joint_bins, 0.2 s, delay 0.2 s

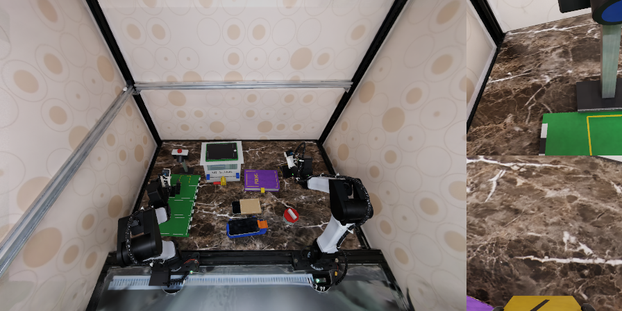R joints 3 104 50 17 -11 -11, 467 -247 80, 78 25 -58, 33 -95 4, 48. L joints 20 81 18 41 11 20, 357 397 109, 93 13 -36, 4 -97 -24, 95. Camera -130 60 887, 64 -1 -76, -1 -100 0

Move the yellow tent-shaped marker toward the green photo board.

147 121 123 127 147 138 114 127 129 127 130 126 127 255
